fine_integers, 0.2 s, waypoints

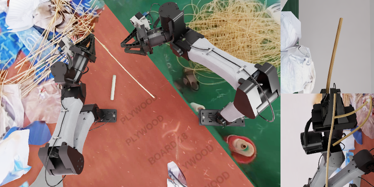R 245 112 298, -24 96 -12, -4 -14 -99, 41. L 308 259 267, 92 -40 5, -4 5 100, 6. Camera -5 -6 844, 15 11 -98, 2 -99 -11
24494,11223,29825,-16958,-1412,2369,4055,30793,25914,26700,13118,8906,8945,587

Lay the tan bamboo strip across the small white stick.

23980,11554,29300,-17010,-1431,2765,3978,30216,25678,26961,13084,8659,8923,0
